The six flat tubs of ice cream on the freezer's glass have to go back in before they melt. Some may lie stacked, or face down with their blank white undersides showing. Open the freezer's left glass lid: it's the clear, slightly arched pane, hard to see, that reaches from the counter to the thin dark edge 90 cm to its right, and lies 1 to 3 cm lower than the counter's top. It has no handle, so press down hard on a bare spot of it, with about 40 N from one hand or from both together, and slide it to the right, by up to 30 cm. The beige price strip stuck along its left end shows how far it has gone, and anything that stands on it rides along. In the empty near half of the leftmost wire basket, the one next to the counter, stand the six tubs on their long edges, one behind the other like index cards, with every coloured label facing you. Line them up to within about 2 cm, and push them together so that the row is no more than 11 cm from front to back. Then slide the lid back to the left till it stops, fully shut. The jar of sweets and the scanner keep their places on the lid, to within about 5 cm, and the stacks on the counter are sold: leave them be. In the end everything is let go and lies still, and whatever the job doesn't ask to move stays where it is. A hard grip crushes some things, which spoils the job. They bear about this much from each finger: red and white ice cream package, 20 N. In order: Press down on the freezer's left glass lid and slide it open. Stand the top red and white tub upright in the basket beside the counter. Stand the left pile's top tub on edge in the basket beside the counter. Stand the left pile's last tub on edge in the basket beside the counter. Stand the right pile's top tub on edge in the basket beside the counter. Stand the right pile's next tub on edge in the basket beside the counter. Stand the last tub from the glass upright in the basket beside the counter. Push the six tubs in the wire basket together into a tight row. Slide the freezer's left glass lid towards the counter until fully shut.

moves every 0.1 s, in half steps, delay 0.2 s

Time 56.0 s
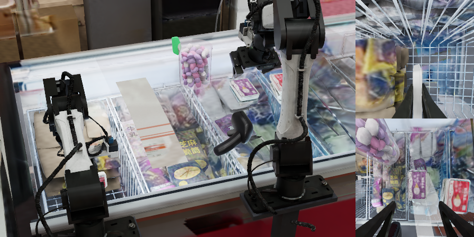C535 R545718610482590541594503534085 L433798585532593520532509406015

L489558451484498503500
L487556453486498503500
L487556451486498503500
L489558449484498503500
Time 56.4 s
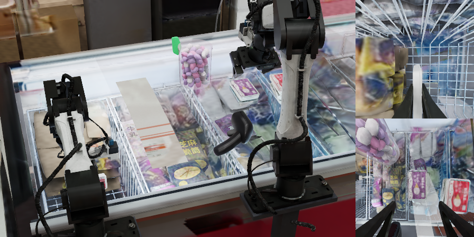C535 R545718610482590541594503534085 L433800585532593520532509406015

L491552453486500501500
L494536466490500501500
L499514484
L500496500
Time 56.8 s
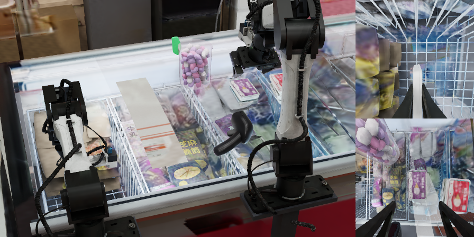C535 R545718610482590541594503534085 L432806580531594515533504406015

L502492502
L502492502
L502492502
L502492502
L502492502
L502492502
L502494502
L502494502
L502494502
L502494502
L502494502
L502494502
L502494502
L502494502
L500494502
L500494504
L500492506
